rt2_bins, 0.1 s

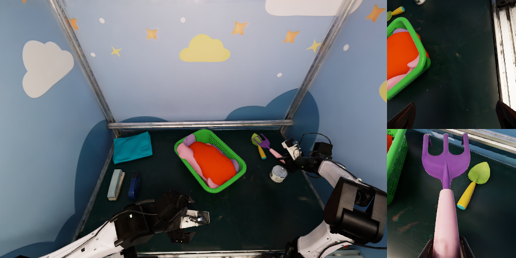R 406 -385 139, 66 42 -62, 52 -86 -2, 25. L 122 70 206, 28 -58 -76, -94 -1 -34, 96. Camera -74 61 849, 70 -1 -71, -2 -100 -1

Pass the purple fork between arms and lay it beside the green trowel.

0 135 123 124 128 130 120 255 128 128 128 128 128 128 8
